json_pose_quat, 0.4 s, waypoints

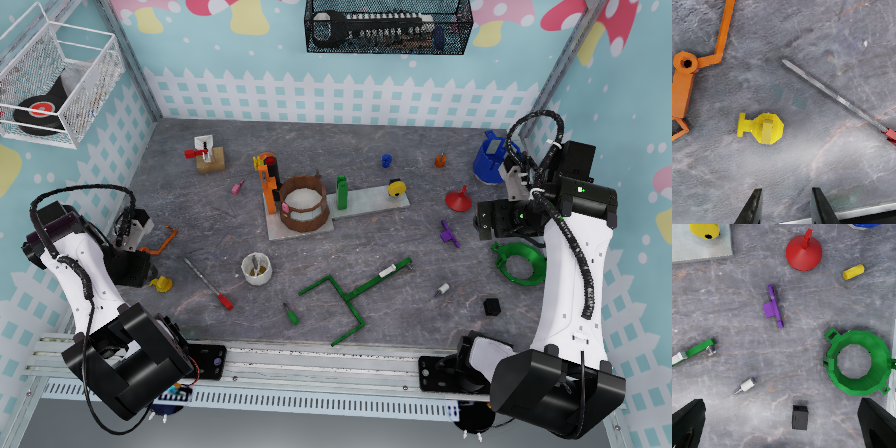R 238 -336 229, 49 7 -87, 14 -99 0, 93. L 145 373 118, 32 -11 -94, -13 -99 7, 29. Camera -198 -32 845, 56 2 -83, 5 -100 1
{"right": {"position": [0.238, -0.336, 0.229], "rotation": [0.019, -0.965, -0.068, -0.254], "gripper": 0.093}, "left": {"position": [0.145, 0.373, 0.118], "rotation": [0.047, 0.983, -0.060, 0.165], "gripper": 0.029}}

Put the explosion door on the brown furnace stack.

{"right": {"rotation": [0.019, -0.965, -0.069, -0.253]}, "left": {"position": [0.135, 0.391, 0.097], "rotation": [0.044, 0.960, -0.145, 0.236], "gripper": 0.030}}
